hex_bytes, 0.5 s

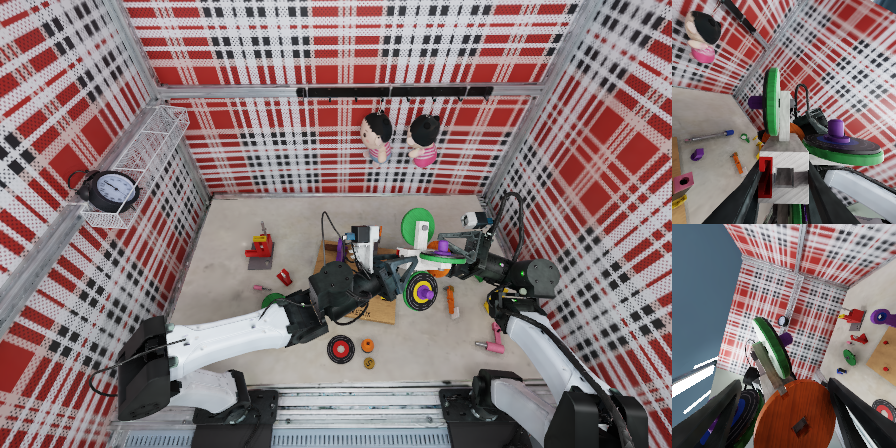R 216 526 376, -93 -15 35, -4 95 30, 92. L 143 519 338, 84 -3 54, 39 -67 -64, 40. Camera 880, 0 77 64, 100 0 0

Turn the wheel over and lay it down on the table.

8078037FD7F480580D06783082B7FF7CB845823FFF
